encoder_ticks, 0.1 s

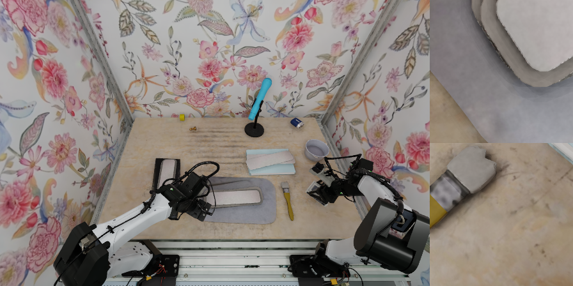R joints -29 81 48 -47 -33 -70, 269 -346 85, 39 41 -82, 70 -71 -1, 64. L joints -40 68 41 -42 -3 -9, 199 149 80, 31 -18 -93, -50 -86 0, 90. Camera -124 67 863, 64 1 -77, 0 -100 -1
1723,2975,2596,1518,1672,1249,64,1595,2818,2511,1568,2011,1941,90

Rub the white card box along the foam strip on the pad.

1725,2988,2573,1553,1676,1252,53,1579,2875,2551,1562,2015,1983,92
